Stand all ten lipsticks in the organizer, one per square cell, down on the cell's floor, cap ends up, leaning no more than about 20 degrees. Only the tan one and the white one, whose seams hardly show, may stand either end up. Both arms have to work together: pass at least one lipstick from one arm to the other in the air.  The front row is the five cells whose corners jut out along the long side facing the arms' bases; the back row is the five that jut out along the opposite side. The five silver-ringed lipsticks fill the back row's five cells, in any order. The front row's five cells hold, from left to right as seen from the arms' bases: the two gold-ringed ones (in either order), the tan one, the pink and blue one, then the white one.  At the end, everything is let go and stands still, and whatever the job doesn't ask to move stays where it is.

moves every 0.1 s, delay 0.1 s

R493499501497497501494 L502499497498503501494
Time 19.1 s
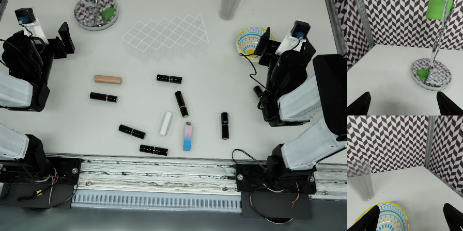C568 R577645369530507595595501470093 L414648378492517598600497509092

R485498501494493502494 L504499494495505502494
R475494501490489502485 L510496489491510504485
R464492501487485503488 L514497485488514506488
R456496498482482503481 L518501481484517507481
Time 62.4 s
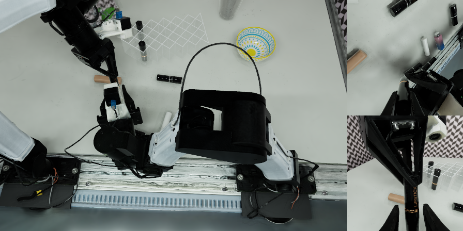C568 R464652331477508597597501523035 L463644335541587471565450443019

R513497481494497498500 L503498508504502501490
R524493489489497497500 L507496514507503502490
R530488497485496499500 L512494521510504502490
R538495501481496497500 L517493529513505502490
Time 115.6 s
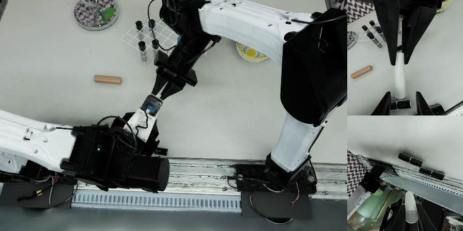C568 R490643319447570452585546474016 L485644307528556578585522453035

R516499533516498491490 L487515499493519513500
R519501536518498489490 L490519500492522514500
R520503538519498487490 L493519500492524514500
R522505539519497486490 L495519498492526513500
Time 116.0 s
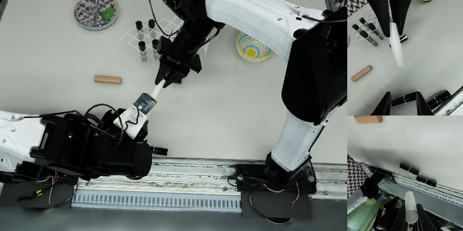C568 R493640328451579464587546482016 L481646307535564568575525438035

R522506541519497485490 L496519497492527513500
R523507542519498485490 L497519496491527512500
R523508543519498484490 L497519495491527512500
R523507544520498485490 L497519494491528512505
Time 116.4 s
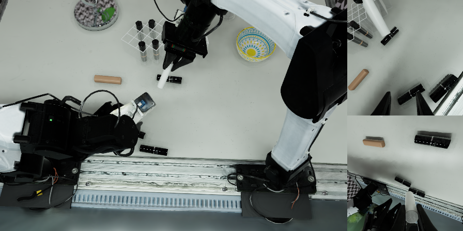C568 R498639338460589479592539493016 L477650309540574555557527422035

R522506545521498485490 L496519493490528512505
R522505546521498485490 L496519493490529511500
R521504548522498486490 L495519492490529511500
R520503551523498486490 L493519491490529511500
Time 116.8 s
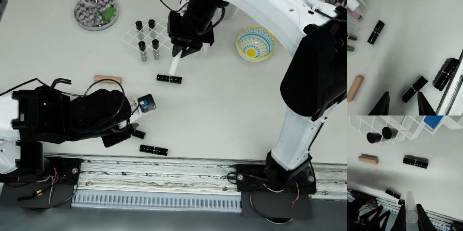C568 R504638348471596495596529501016 L475654310542582539535525410040

R521503552523498486490 L492519490489529512500
R520501553523498487490 L492520490489529512500
R519501553523498487490 L493517490488528511500
R514502543518499490490 L498508491491522506500
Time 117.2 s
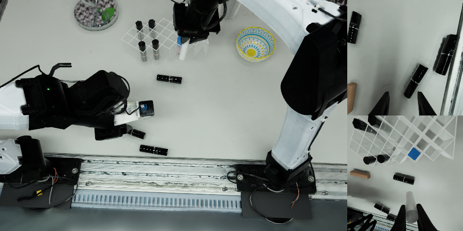C568 R509638356480598509598519508016 L472659310538589525514521403040

R512503540517499491490 L499505493492521505500
R511505537515499491490 L499506493492521505500
R511506534513500492490 L497507495492518505500
R512510530512501492490 L497507494492517505500
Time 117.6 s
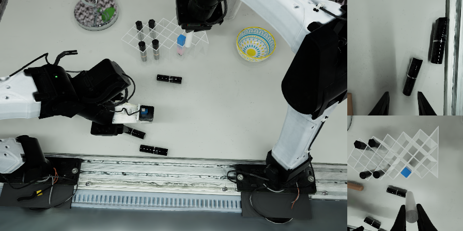C568 R512637366486596525599511513016 L470662310533594510491513401040

R511514527510501493490 L497506494492516504500
R510514524509501493490 L498505495493514504500
R508509523509501495490 L498504495493512503500
R507508522508502495490 L498503494494510502500
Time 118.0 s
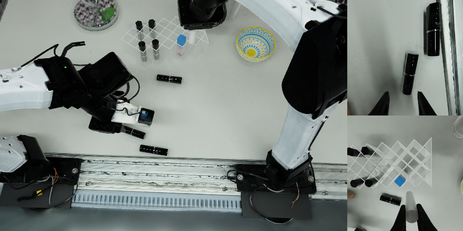C568 R514639369490595530599505515016 L469664310529596501477508403040

R507510520507502496490 L498503495494509502500
R507511519506502496490 L498504495493509502500
R507511517505502496490 L498503495494507502500
R506507515505502497490 L499502495494505501500
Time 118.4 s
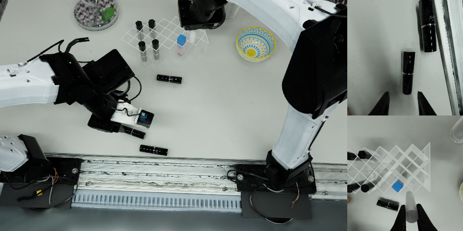C568 R515641371491594533599504516016 L468665310526596498470506405040

R505506514504503497490 L500500494495503500500
R506506513504503497490 L501500495495502500500
R506504513504503497490 L501500496496501500500
R506504512504503497490 L501500496496501500500
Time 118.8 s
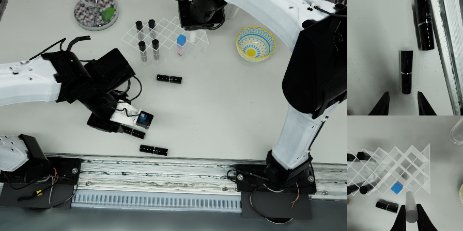C568 R515642372492593535599503516016 L468665310525597495466504406040

R505504510503502497490 L500500496496500500500
R503505507 L500500497
R502505504
R501504502
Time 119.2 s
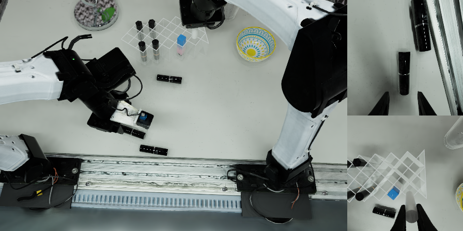C568 R516642375494592538599500514016 L468665309525597492466501406040

hold
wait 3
R499501499 L500503501
R499502499 L500506500501501501500
R499504498 L501510500
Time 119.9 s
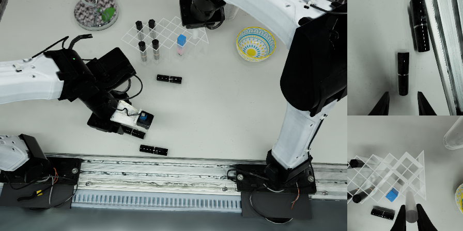C568 R516643375495592538599500514016 L468665309525597491466500406040

R500505498 L501513500
R500506498 L501517500502502500500
R499505499 L500520499
R498502499 L500517498
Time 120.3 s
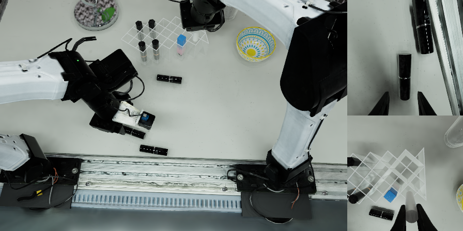C568 R517645375496593537599499514016 L468668309525596491466500406040

R498502500 L500515499
R498503500 L501513499
R499503500 L500513498
R498504500 L499512498
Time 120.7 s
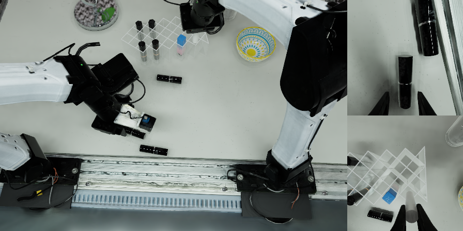C568 R517647374496593537599499514016 L469671310525596491466500406040

R498505501 L499512497
R498504501 L498510497
R498503501 L498509497
R497503501 L498507497
